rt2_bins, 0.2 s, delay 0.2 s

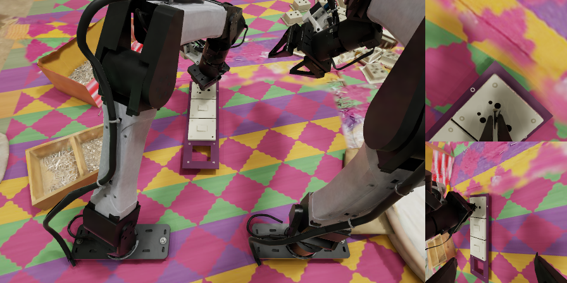R 369 -173 185, 38 55 -74, -1 -80 -59, 75. L 424 24 49, 22 22 -95, 68 -73 -2, 3. Camera -86 1 565, 52 -1 -85, 0 -100 1

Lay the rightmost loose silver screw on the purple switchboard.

0 128 128 128 128 128 128 45 128 128 128 128 128 128 255
